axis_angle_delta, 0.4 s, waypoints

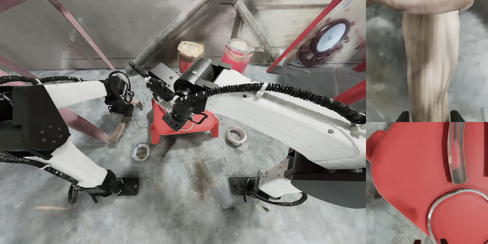R 235 34 201, 20 21 -96, 75 -66 1, 16. L 373 343 35, 11 14 -98, -20 -97 -16, 36. Camera 41 5 564, 47 0 -88, 0 -100 -1

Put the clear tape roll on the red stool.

right position: -1.1 -9.9 -0.5; rotation: -0.09 0.09 -0.99 10.2; gripper: 3.6
left position: 1.2 -0.2 11.8; rotation: 0.34 -0.92 -0.22 2.8; gripper: 0.0
